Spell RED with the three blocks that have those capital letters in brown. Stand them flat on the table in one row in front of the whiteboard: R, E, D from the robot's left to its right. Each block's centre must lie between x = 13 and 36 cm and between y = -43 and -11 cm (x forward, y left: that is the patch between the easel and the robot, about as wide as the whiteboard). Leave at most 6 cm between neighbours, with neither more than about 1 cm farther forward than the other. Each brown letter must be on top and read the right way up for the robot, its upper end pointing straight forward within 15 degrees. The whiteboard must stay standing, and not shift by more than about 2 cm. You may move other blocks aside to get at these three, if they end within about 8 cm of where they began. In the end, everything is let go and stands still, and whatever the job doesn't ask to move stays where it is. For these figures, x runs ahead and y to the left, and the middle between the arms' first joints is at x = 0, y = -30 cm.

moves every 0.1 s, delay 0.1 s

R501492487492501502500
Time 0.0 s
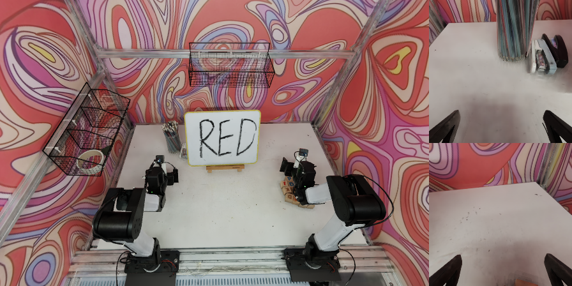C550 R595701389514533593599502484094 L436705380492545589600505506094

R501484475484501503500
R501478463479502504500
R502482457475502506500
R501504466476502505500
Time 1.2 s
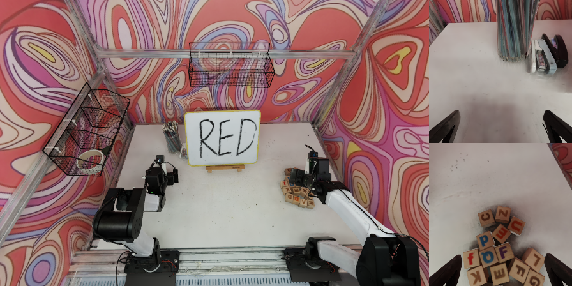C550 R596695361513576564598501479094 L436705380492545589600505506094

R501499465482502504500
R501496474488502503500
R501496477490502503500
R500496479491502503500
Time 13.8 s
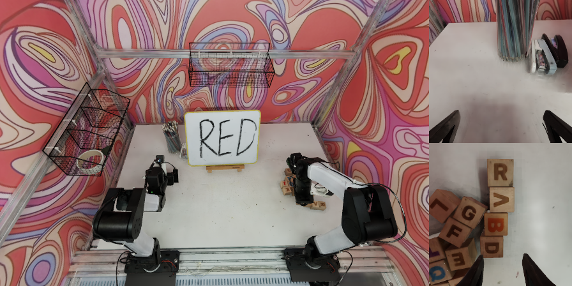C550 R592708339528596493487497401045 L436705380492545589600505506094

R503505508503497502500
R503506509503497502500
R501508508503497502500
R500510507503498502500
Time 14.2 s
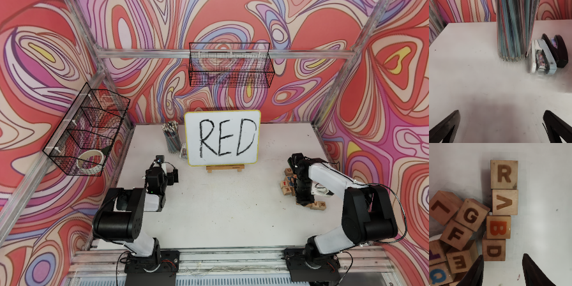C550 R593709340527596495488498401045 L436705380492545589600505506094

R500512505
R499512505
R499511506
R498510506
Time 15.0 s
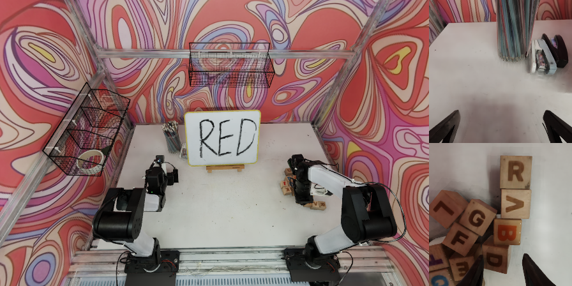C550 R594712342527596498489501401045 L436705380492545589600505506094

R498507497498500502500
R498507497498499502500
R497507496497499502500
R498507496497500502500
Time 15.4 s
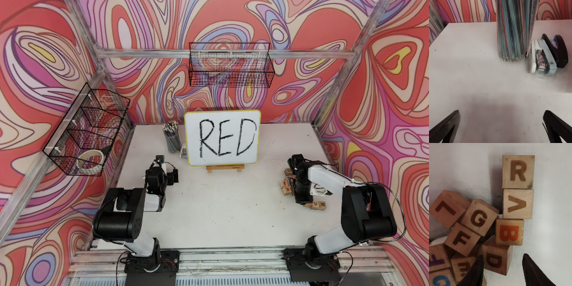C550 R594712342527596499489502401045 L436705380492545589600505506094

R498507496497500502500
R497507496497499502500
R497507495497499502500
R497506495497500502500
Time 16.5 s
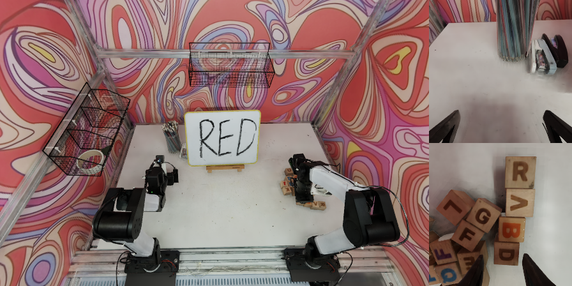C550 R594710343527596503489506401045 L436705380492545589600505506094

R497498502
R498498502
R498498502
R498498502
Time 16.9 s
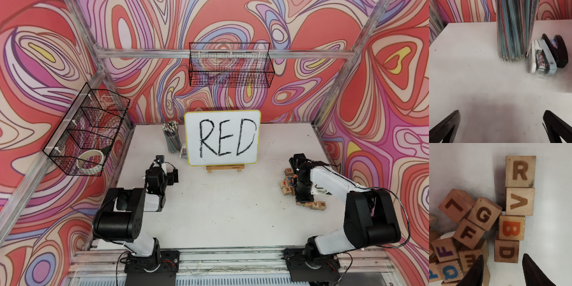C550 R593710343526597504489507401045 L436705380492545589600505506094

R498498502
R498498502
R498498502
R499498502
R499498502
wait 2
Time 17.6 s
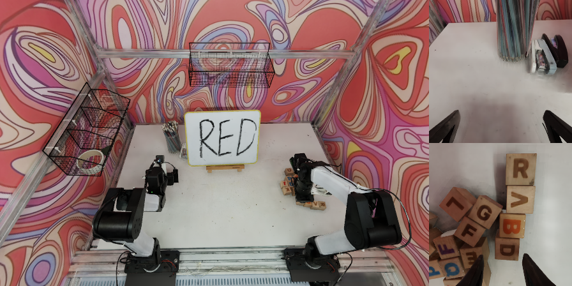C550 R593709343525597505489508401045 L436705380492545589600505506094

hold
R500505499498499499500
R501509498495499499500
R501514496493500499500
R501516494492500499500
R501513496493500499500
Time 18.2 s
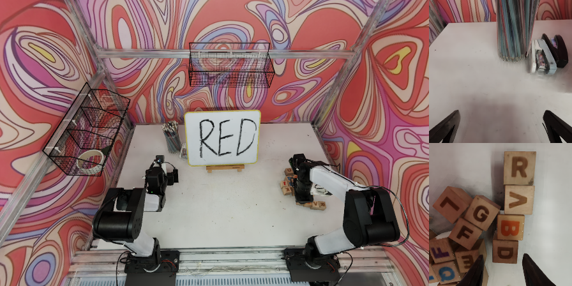C550 R593711342525597501489504401045 L436705380492545589600505506094

R501512497495500499500
R501512497495501499500
R501512498496501499500
R501512499497501499500
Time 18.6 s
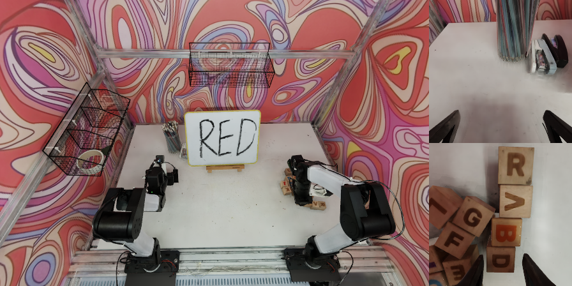C550 R593714341525597496489499401045 L436705380492545589600505506094

R500512500
R500510500
R500508500
R500506501
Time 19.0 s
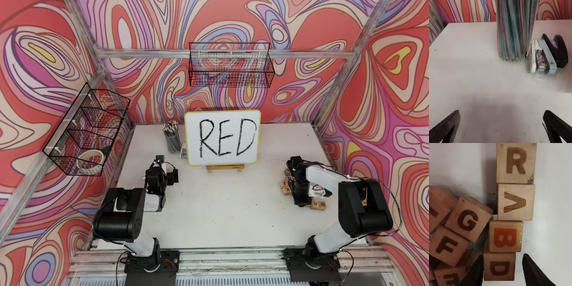C550 R593716341526597495489498401045 L436705380492545589600505506094

R500505500
R500505500
R500505500
R500505500
R500505500
R500505500
R500504500
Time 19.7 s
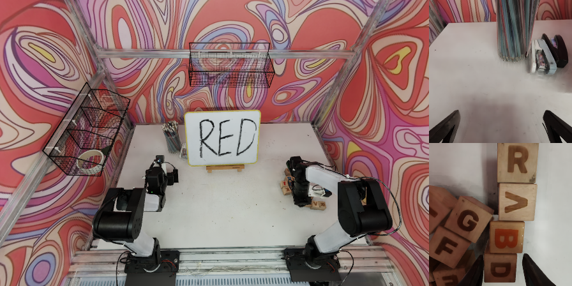C550 R593717341526596495489497401045 L436705380492545589600505506094

R501502500
hold
hold
hold
R500500500500501500470
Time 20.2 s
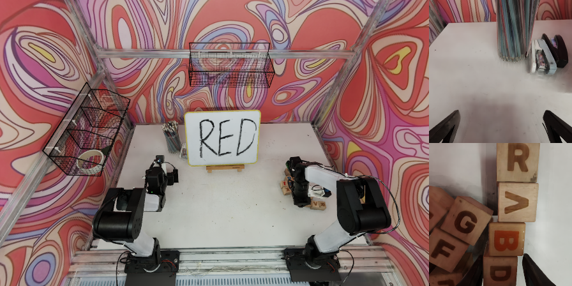C550 R593717341526596494489497401045 L436705380492545589600505506094

R500500500500501500470
R500500500499500500484
R500500499499500500487
R500500499499500500487
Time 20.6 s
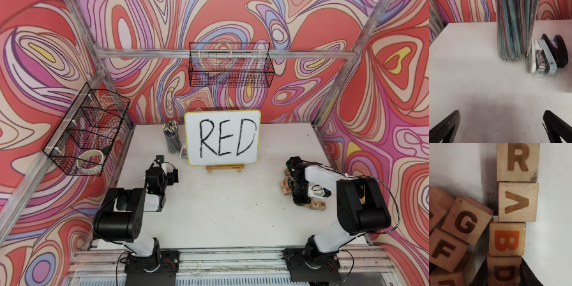C550 R593717341526596494488497401030 L436705380492545589600505506094

R500500500499500500487
R498484500
R496468499
R494456500500492502490
R493450500501484504490
R487455497500477506490
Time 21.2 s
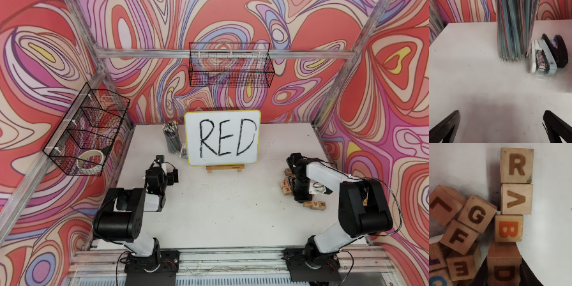C550 R593711342525597495490498401030 L436705380492545589600505506094

R481462495498473507490
R473472496497471507490
R468477497498470508490
R465482499499470508490
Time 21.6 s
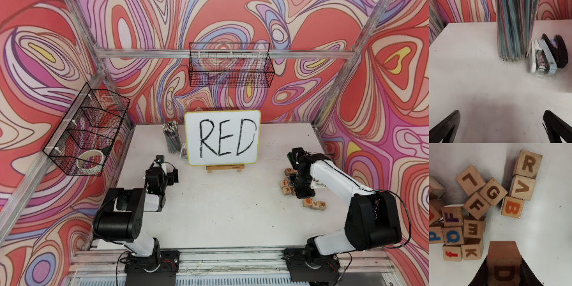C550 R587701342520598501514498401029 L436705380492545589600505506094

R464484500500470509490
R464487502501471509490
R463488503502471510490
R462489505503471510490
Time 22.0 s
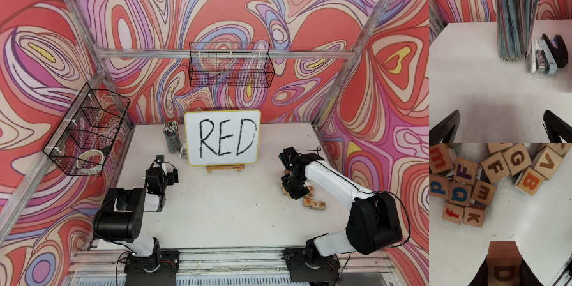C550 R578699341513599503541497409029 L436705380492545589600505506094

R461489507504471511490
R459489509504470511490
R459489509504470511490
R458491509504470511490
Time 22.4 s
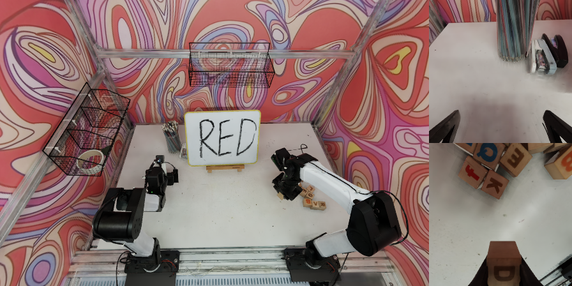C550 R568699341504600505564501423029 L436705380492545589600505506094

R458493509503470511490
R458493509503470511490
R457492510504470511490
R457492509504470512490
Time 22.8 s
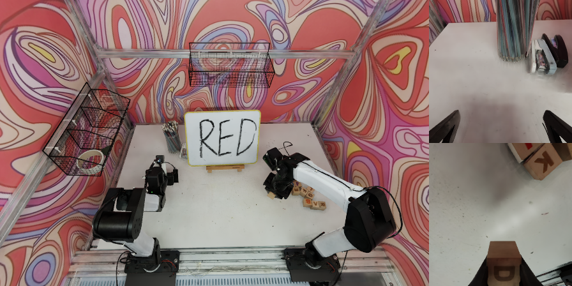C550 R557699342494600504582507443029 L436705380492545589600505506094

R456493508504470512490
R456495508504470512490
R456496508504470512490
R467494508503478510490
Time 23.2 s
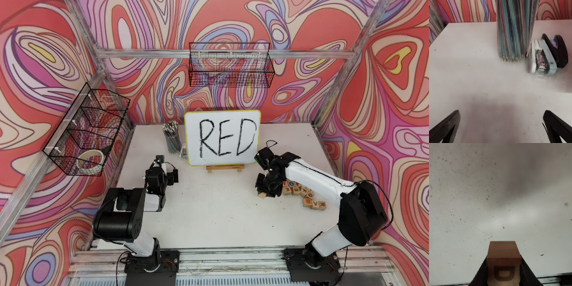C550 R547700342486599502593514467029 L436705380492545589600505506094

R471497508504479510490
R474500507504480509490
R474502506504480509490
R478500505503484508490
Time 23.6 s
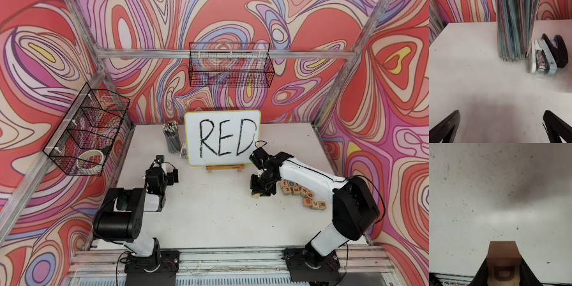C550 R541702343481598499597519484029 L436705380492545589600505506094

R483496505508466507490
R487493505514448506490
R488493505518432506490
R489493505520423506490
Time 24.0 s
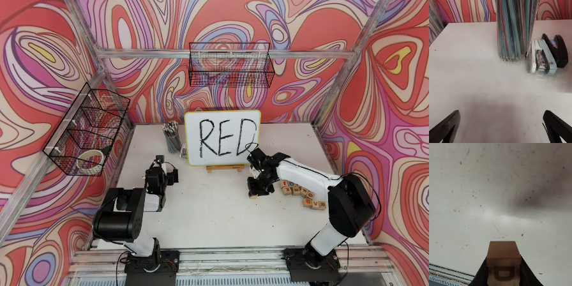C550 R540703343479598497596521516029 L436705380492545589600505506094

R489493504521419505490
R490493504522417505490
R490493504522416505490
R490493504522416505490
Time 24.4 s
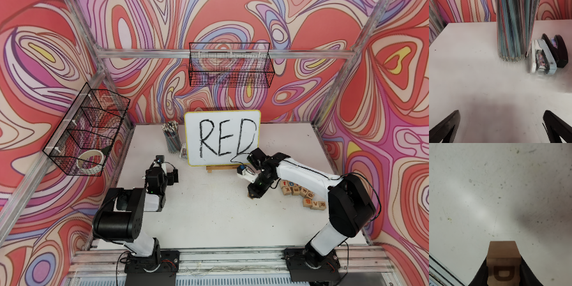C550 R540703344479598497560516579029 L436705380492545589600505506094

R490497504516438505490
R490500503511460505490
R491503503506478504490
R492506501503487504490
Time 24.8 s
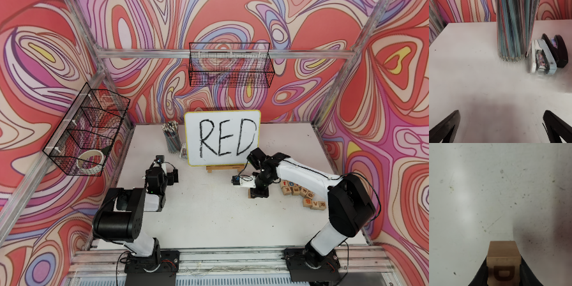C550 R539703346478598498509504600029 L436705380492545589600505506094

R493508500501492503490
R493508500501495503490
R493505500501496504490
R493502500501496504490
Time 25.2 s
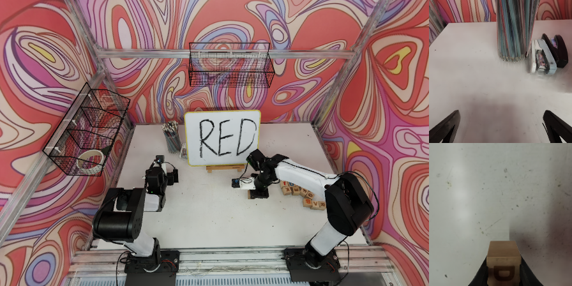C550 R539706346478598498503503600029 L436705380492545589600505506094

R492500500501496504490
R492498500500497504490
R493498499500497503490
R493498499500497503490
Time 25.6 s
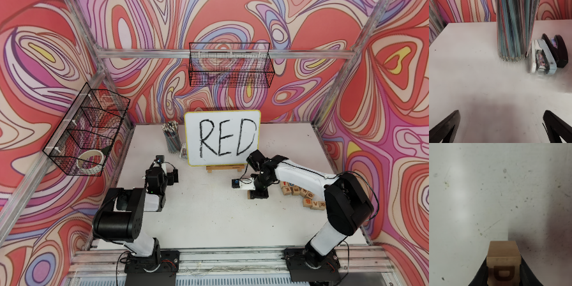C550 R538707346478598498502502600029 L436705380492545589600505506094

R493498499500497503490
R493498499500497503490
R493498499500497503490
R493498499500497503490
R494498499500497503490
R495498499499498503490
R496499500
R497499500
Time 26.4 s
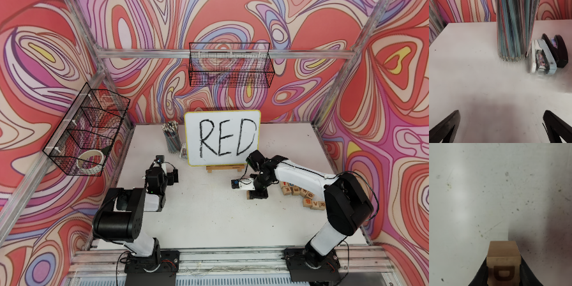C550 R538707346477597498500502600029 L436705380492545589600505506094

R497498500
R497498500
R498497501
R498497501
R498497501
R497497501
R497497501
R498497501
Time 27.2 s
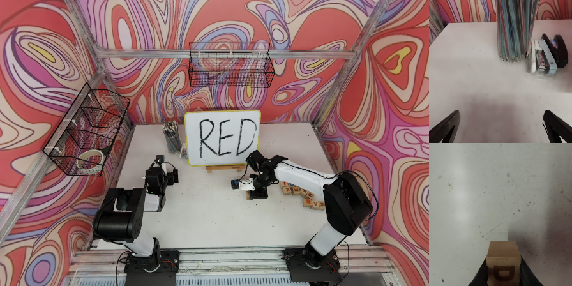C550 R537707346476597497500503600029 L436705380492545589600505506094

R498507502
R498514502
R499519501
R500519500
R499514501
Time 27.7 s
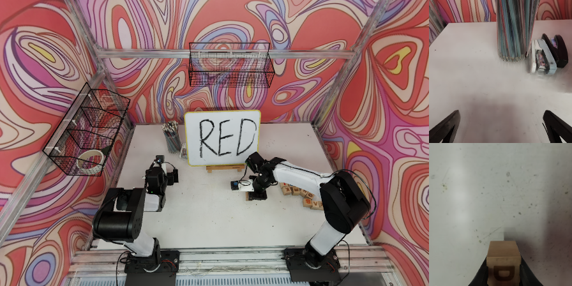C550 R537711346476597497500503600029 L436705380492545589600505506094

R498511501
R498509501
R499510500
R500510500
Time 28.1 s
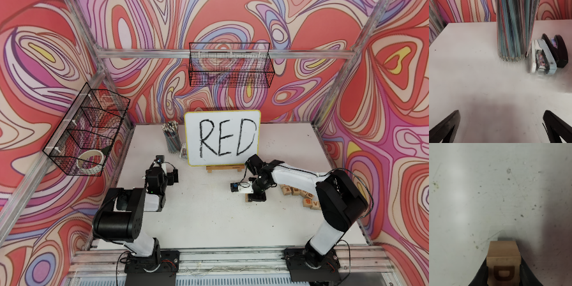C550 R537714346476597498499502600029 L436705380492545589600505506094

R500511500
R500509499
R500506499
R500503499
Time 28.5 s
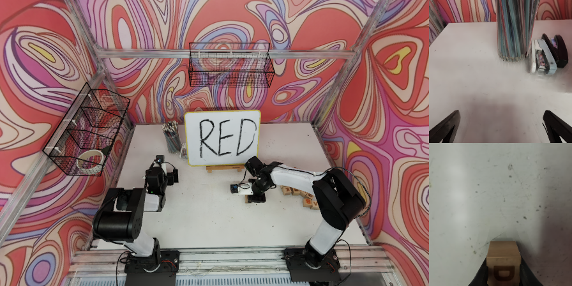C550 R537717346476597497499502600029 L436705380492545589600505506094

hold
R500502498
R501502498
R501502498
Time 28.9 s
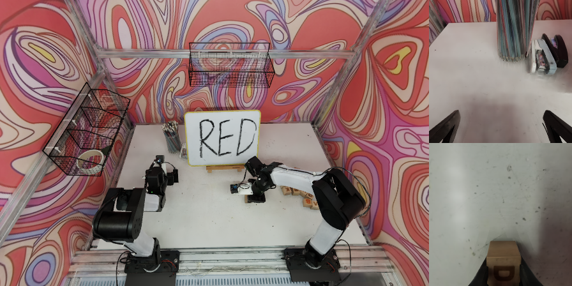C550 R537717346475597498499502600029 L436705380492545589600505506094

R501502498
R501502498
R501502498
R501502498
R501501498
R501501498
R501501498
R501501498499500500519
R501501498500500500519
R501501499500500500515
hold
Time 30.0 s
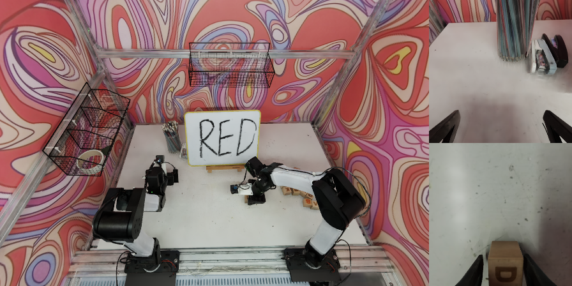C550 R537718345475597497499503600047 L436705380492545589600505506094

R499498502
R499498502
R499482502
R500466502
R507447505
R514431509502501502500
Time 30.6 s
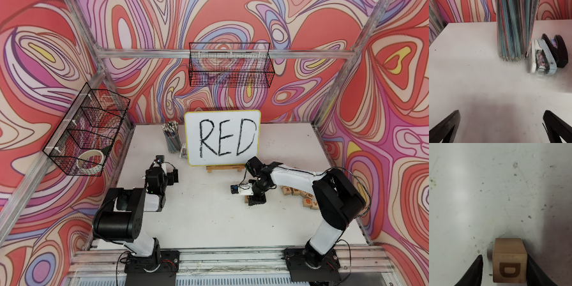C550 R537715345476597496499504600047 L436705380492545589600505506094

R528441510502501503500
R540459509
R546476504
R533483502
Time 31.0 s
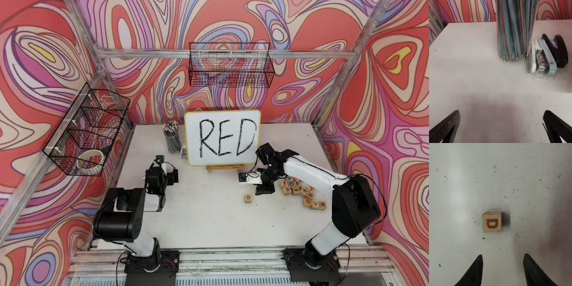C550 R545701350473596499503502600047 L436705380492545589600505506094

R530484505501496501460
R532483509503497503460
R539484512503498503478
R531484510504498503500
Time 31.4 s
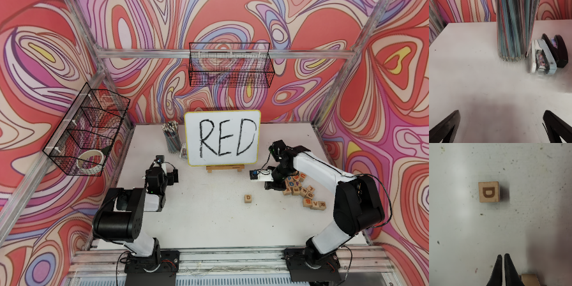C550 R557701352473596495503506600005 L436705380492545589600505506094

R529485509504496502500
R531485510504496503500
R538486513503497503500
R531488510503497502500
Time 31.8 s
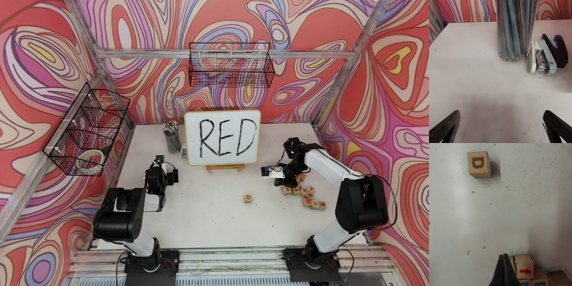C550 R568699355471596497504504600003 L436705380492545589600505506094

R530491508501496501500
R531493507500496501500
R539492511500497502500
R532493508
